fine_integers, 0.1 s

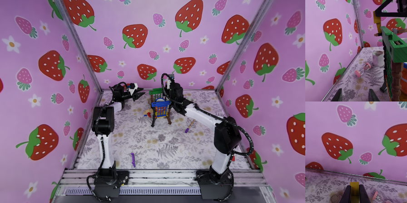R 509 -41 310, 97 17 -15, 17 -98 1, 11. L 529 133 220, 35 -94 0, -91 -34 -22, 34. Camera -124 55 882, 64 0 -77, 0 -100 -1
50902,-4146,30997,-22942,-2064,-19720,1091,52936,13257,21983,13858,-12106,16240,3411

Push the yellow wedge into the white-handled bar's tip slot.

50904,-4146,30438,-23046,-2046,-19583,0,52924,13257,21972,13854,-12097,16228,3438
